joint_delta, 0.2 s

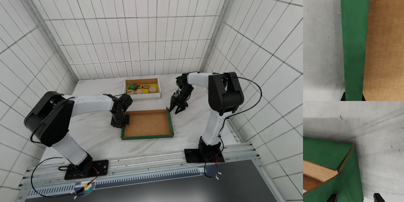R joints 14 104 72 -69 -27 14, 266 -191 64, -24 42 -88, -19 -90 -38, 40. L joints -38 95 54 -47 0 -35, 214 133 20, 2 -2 -100, -6 -100 2, 8. Camera -164 -1 675, 66 -7 -75, -11 -99 0

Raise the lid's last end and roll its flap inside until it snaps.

R496491489486488493501 L501498498488484496492
